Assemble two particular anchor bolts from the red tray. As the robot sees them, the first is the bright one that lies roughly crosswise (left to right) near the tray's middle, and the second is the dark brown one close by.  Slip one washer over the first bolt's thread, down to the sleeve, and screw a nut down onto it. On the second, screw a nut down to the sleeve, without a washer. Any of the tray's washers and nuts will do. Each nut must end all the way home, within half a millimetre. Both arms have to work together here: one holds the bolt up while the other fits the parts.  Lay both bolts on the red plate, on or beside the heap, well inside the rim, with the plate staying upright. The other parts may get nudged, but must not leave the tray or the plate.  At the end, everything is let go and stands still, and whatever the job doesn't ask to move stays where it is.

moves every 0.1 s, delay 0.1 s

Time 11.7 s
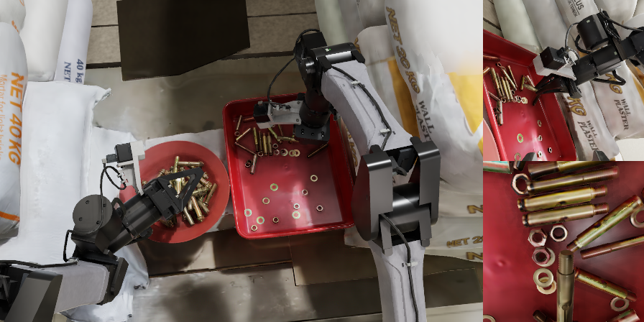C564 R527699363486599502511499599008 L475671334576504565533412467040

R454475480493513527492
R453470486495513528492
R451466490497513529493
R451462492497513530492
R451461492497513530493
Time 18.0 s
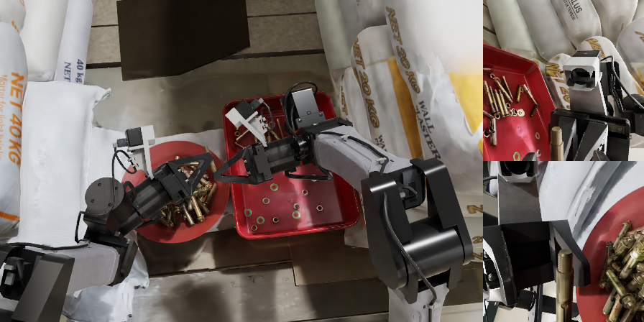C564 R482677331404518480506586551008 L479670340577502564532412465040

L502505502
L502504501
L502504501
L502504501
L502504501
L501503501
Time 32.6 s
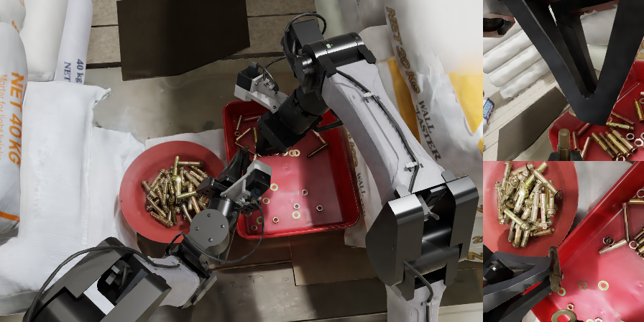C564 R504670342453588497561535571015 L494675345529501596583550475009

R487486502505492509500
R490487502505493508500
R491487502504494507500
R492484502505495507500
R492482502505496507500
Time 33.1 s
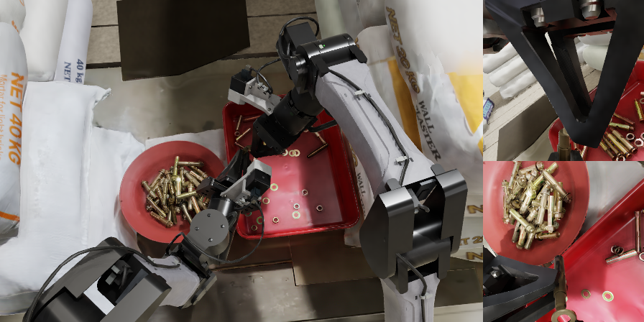C564 R502673342451587492555538574015 L494675345529501596583550475009

R492480502506496507500
R492480502506496507500
R493480502506496507500
R493480502506497507500
R494482501505497506500
R496485501504498504500
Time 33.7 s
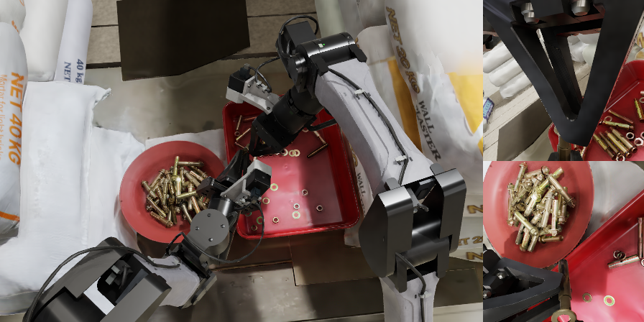C564 R501672342448585492552539576015 L494675345529501596583550474009

R498487501504499503500
R500490500503500501500
R501493499
R501493499
R501494499
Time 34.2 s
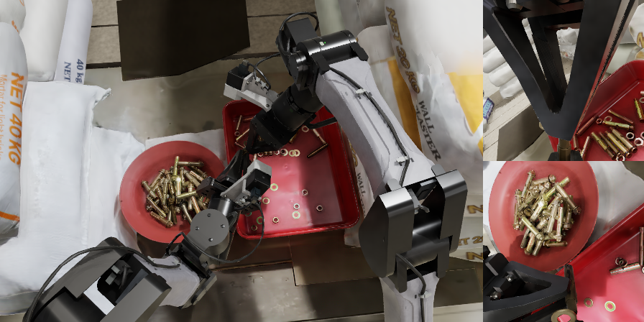C564 R500670343446584493550539577015 L494675345529501596583550474009

R501495499
R501498499
hold
R501505500
R501505500
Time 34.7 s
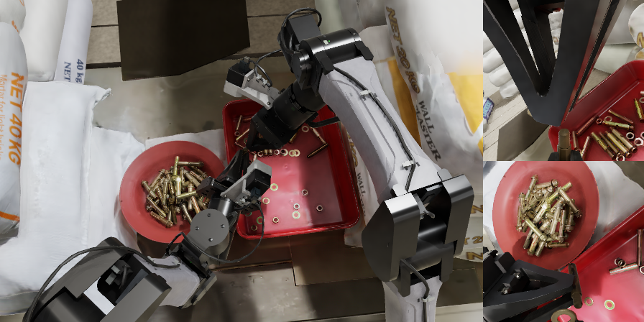C564 R500667342445583495550537578015 L494675345529501596583550474009

R501505500
R501505500
R501504501
R500503501
R500502502
R500502502
R501502502
R501502502
R502505502
R502507502
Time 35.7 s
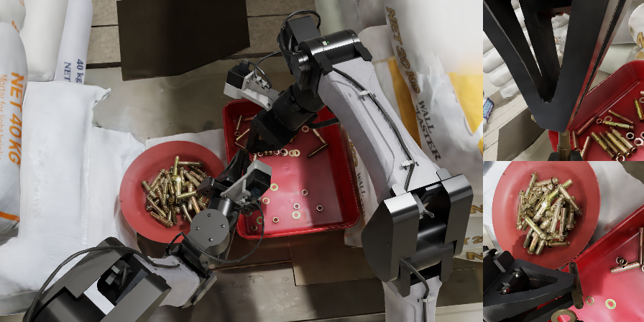C564 R500668342445584494550538578015 L494675345529501596583550474009

R503509502
R502509503
R502507504
R502505505
R502503505
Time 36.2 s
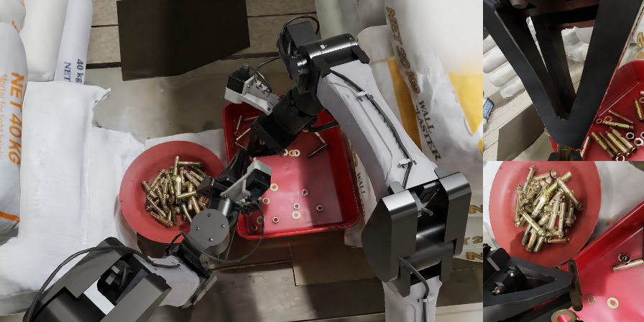C564 R500671341446584492550539577015 L494675345529501596583550474009

R501501505
R501501504
R502501504
R502501503
R501500502
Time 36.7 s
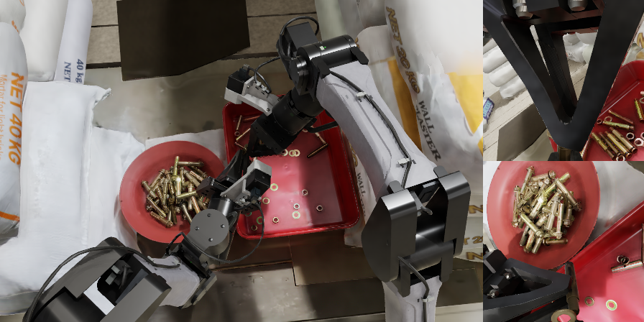C564 R500671342446584493550539578015 L494675345529501596583550475009

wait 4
R501499501
R502499502
R501499502
R501499502
R501499502
R501499502
R501499502
R501499502
R501499503
R501499503
R500500502
hold
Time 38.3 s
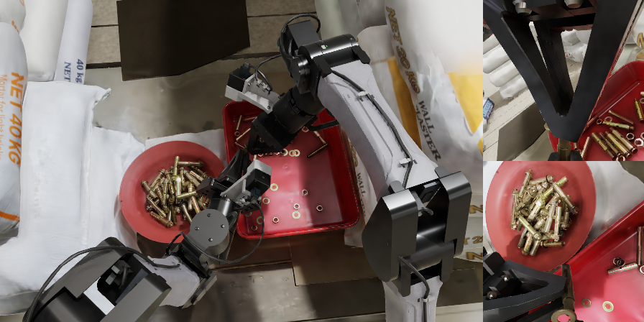C564 R500671343446584495550537578015 L494675345529501596583550475009

R500502500
R500502500
R500503499
R500504499
R500504499
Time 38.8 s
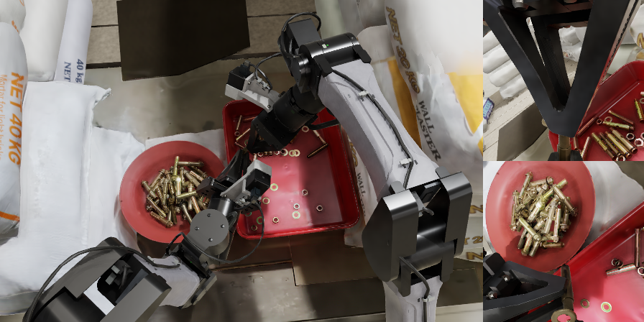C564 R500670343445584495550537579015 L494675345529501596583550475009

R500504499
R500504499
R500503499
R500502499
R500501499
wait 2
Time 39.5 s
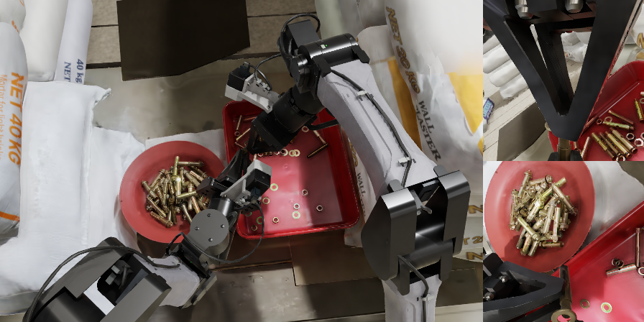C564 R500671343446584495550537578015 L494675345529501596583550475009

hold
R500501498
R501501498
R501501498
R501502498
R501502498
R501501498
R501501498
R501501498
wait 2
R500497501
R500497501
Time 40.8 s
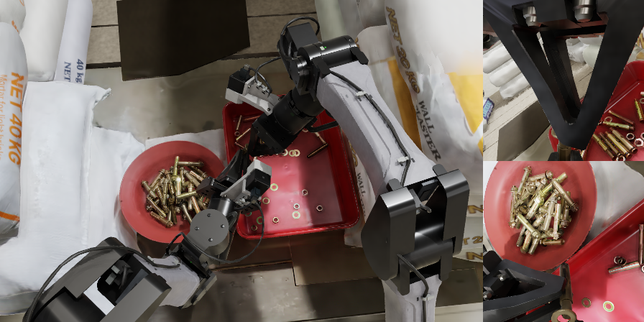C564 R500672342446584493550538578015 L494675345529501596583550475009

R500497501
R500497501
R500497501
R499497501
R499497500
R499497500
R499497500
R499498501
R499498501
R499498500
R499498500
R500498500
R500498499
R500498499
R500498499
R500498500
R500498500
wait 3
R499500501
R499502501
R499503501499500500500
R500504501
R500506501
R499507502
R499507501
R499507501
R499507501
R499507501
R498507500
R497507500
R496506500
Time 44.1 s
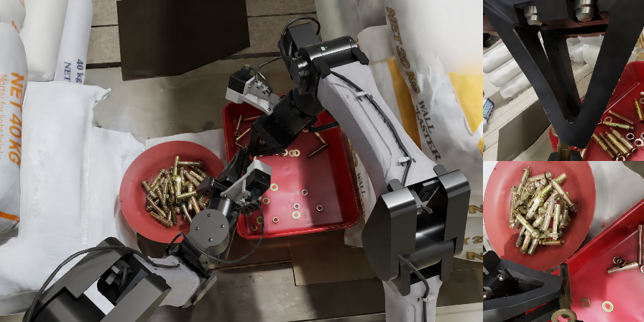C564 R500672342446584494550538578015 L494675345529501596583550475009

R497504500
R497505500
R497506500
R497507500
R497507500
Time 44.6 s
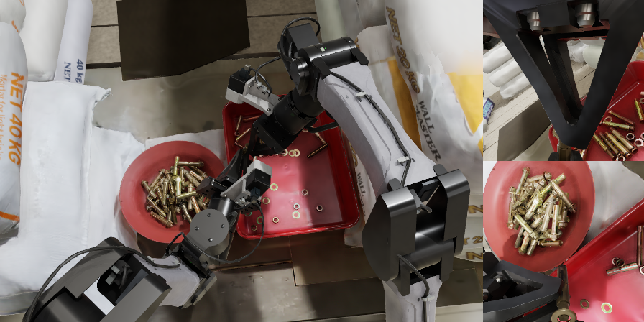C564 R500673343446584494550538578015 L494675345529501596583550475009

R497507499
R497506499
R497506499
R497506499
R497505499
R497505499
R497505499
R498505499
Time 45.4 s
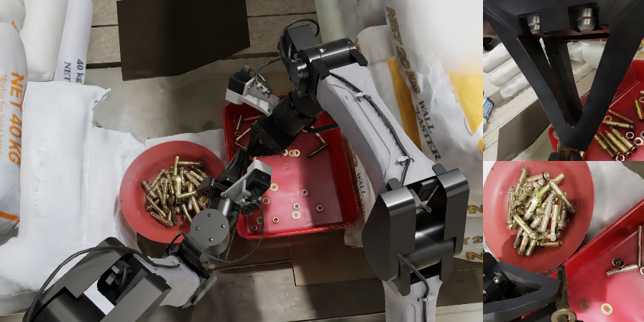C564 R500673343446584494550538578015 L494675345529502596583550474009

R499504500
R501503500
R501502500
R501502500
R501502500
R501502501
R501502501
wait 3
R500501501499500500522
R500500500499500500522
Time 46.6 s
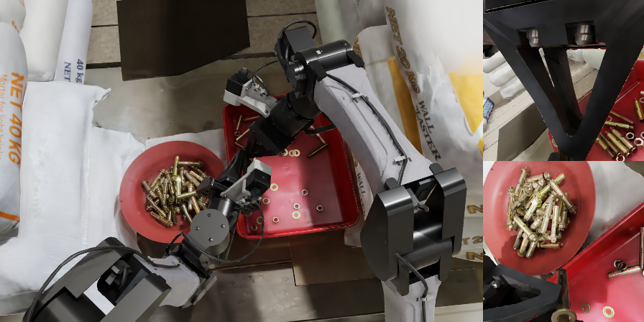C564 R499674343446584494550538578019 L494675345529501596583550475009

R500497500500500500513
R499494497
R500492498
R501489498
R503485498
R504483496
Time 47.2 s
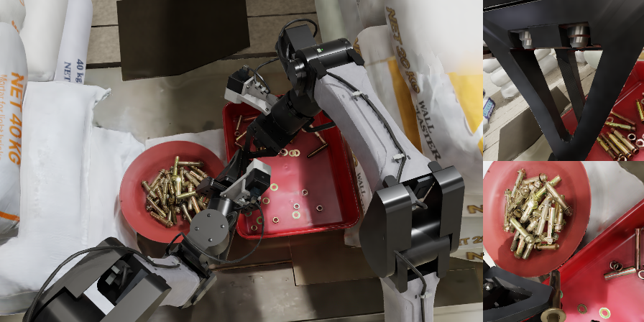C564 R500674344446584494551538578036 L494674345528501596583550475009

R506480495 L501502500
R507478494 L501502500
R513481494499500500500 L501502500
R519484494500501500500 L501502500
R524491493499503498500 L501502500
